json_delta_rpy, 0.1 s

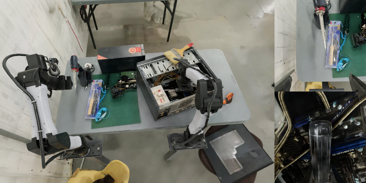R 340 -338 49, 8 -16 -98, -99 7 -9, 26. L 268 355 307, 46 -1 -89, -1 -100 0, 92. Camera -187 -2 979, 50 -3 -87, -7 -100 -1

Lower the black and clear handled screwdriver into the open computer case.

{"right": {"position": {"x": 0.1, "y": -0.4, "z": 0.2}, "grip": 0.00}}
